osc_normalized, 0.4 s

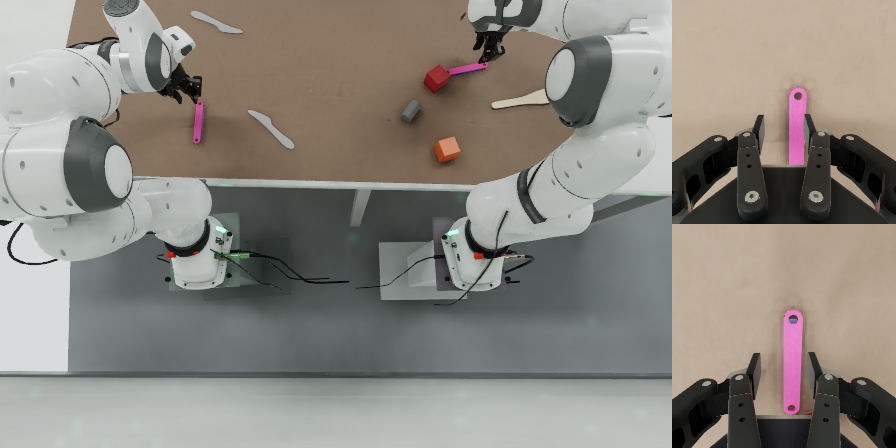R 522 -414 62, 0 0 -100, -97 -23 0, 45. L 359 427 65, 0 0 -100, 0 -100 0, 41. Camera -216 12 1028, 22 -1 -97, 1 -100 1

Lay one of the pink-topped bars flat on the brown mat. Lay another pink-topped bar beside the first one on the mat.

[-0.048, 0.068, -0.066, 0.000, 0.000, 0.000, -0.01, -0.070, -0.047, -0.070, 0.000, 0.000, 0.000, 0.07]
